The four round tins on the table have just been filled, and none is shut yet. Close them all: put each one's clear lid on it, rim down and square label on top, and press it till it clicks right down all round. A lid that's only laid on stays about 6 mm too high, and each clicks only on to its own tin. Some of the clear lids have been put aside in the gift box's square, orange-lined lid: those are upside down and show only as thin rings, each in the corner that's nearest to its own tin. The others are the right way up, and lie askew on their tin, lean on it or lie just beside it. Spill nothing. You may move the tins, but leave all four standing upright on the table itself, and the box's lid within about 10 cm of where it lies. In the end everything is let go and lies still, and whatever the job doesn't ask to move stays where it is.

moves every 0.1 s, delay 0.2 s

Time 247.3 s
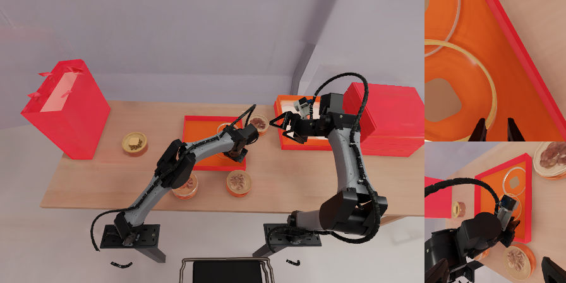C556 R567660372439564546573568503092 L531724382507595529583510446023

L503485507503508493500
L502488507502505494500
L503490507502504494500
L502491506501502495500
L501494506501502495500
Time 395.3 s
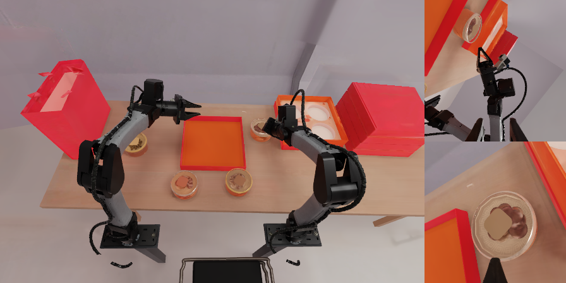C556 R571697403490575565592532477000 L495663395593529522513417554027

R503516497481480482500
R503516497481480482500
R505516497481481481500
R505516496481481481500
R503514494485485486500
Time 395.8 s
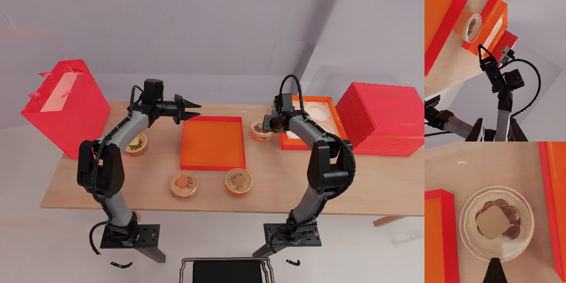C556 R572698405494586551599511493000 L495663395593529522513417554027

R501512493489490491500
R501510493493494495500
R500507497495496497500
R499506501497497498500
R498505502497498499500
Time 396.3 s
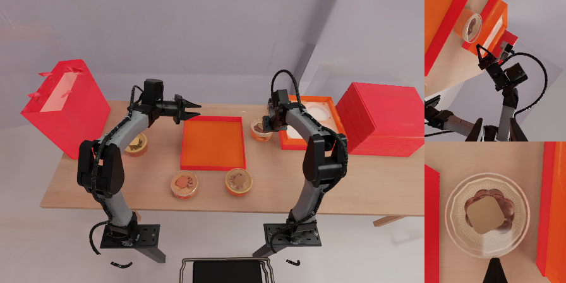C556 R573700404500592540600498505000 L495663395593529522513417554027

R498505503
R497505503
R497505503
R498505503
R498505503
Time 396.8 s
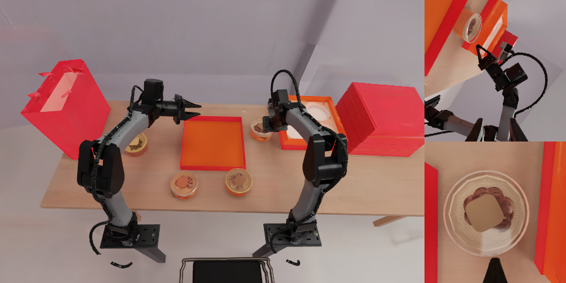C556 R573700403501592539600497506000 L495663395593529522513417554027

R498505503
R498505503
R498505503
R498505503
R498505503
R498505503
R498504501
R499502500
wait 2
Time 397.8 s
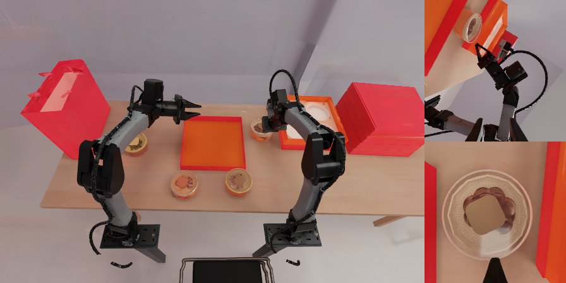C556 R573702404501593538600497507000 L495663395593529522513417554027

R499502502
R500505504
R500506505
R501507506
R501506507
R501504508
R501504509
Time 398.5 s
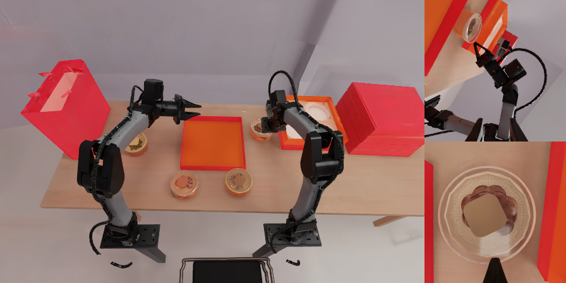C556 R573704404501593536600496507000 L495663395593529522513417554027

R502505510
R502504509
R503505507
R503506505
R503508503
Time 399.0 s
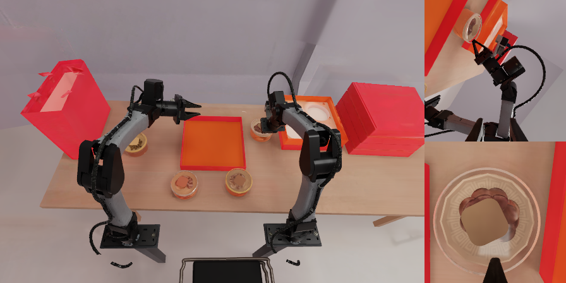C556 R573706406501593536600496508000 L495663395593529522513417554027

R503512501
R503513498
R503515496
R503515494
R504516492
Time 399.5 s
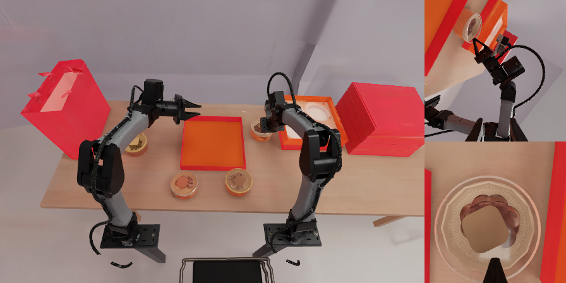C556 R573706407500592539600496508000 L495663395593529522513417554027

R504518488497501500500
R504520485496501500500
R504521482495501500500
R505522481494501500500
R505522480493501500500
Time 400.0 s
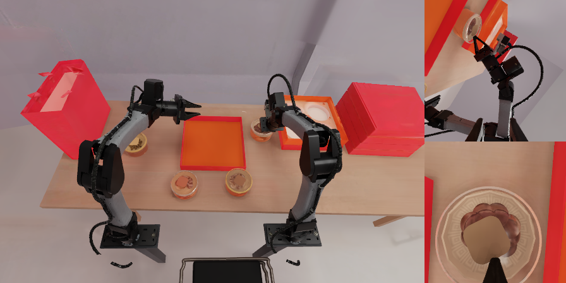C556 R572708409500590544600496508000 L495663395593529522513417554027

R504517484495501500500
R504519482495501500500
R504522481494501500500
R505523480493501500500
R504525479492501500500
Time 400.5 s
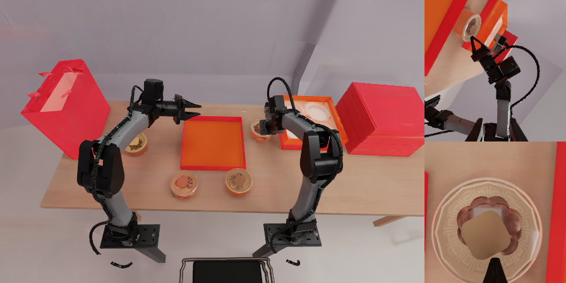C556 R573709408500590544600496507000 L495663395593529522513417554027

R505528477492501500500
R505529476491501500500
R505532475491501500500
R505534475490501500500
R505535474489501500500
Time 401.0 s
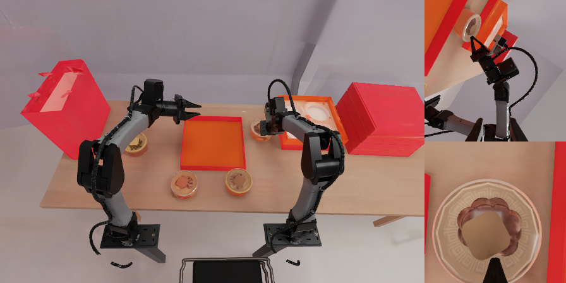C556 R573710408500588547600497507000 L495663395593529522513417554027

R505537472488501500500
R505540471487501500500
R505541470487501500500
R505543468486501499500
R500500500500500500500
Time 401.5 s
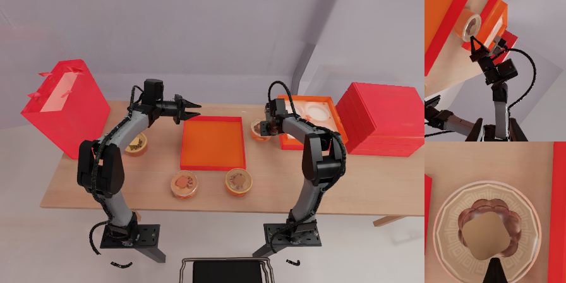C556 R573710408499587550600497507000 L495663395593529522513417554027

hold
R500502499
R500503498
R500503499
R501496493497500500500
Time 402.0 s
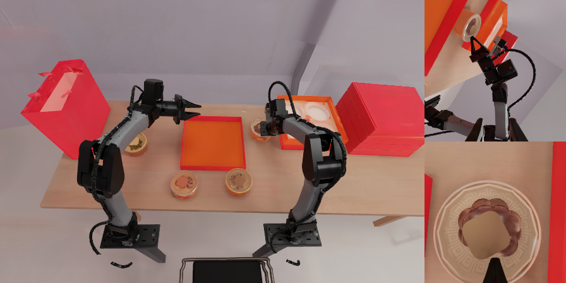C556 R573709408499587550600497507000 L495663395593529522513417554027

R501489487494500500500
R501488484493500500500
R500486484493500500500
R500487486494500500500
R500486487496500500500
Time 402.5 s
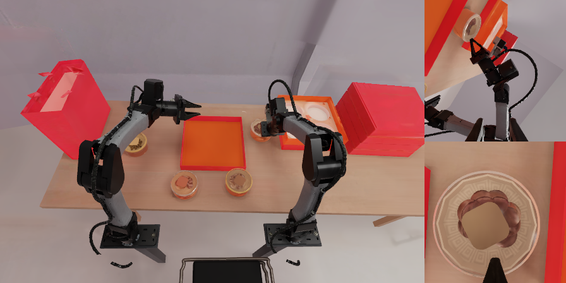C556 R573709404500590543600496508000 L495663395593529522513417554027

R500485489497501500500
R500485488497501500500
R499483491498501500500
R500484495
R500486497
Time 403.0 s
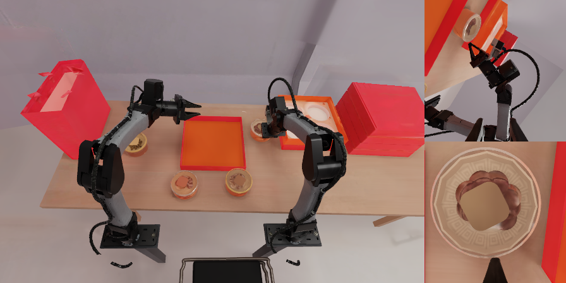C556 R573708401501593536600496508000 L495663395593529522513417554027

R500487498
R500487499
R500487500503501501500
R500487501503501501500
R500487501503501501500
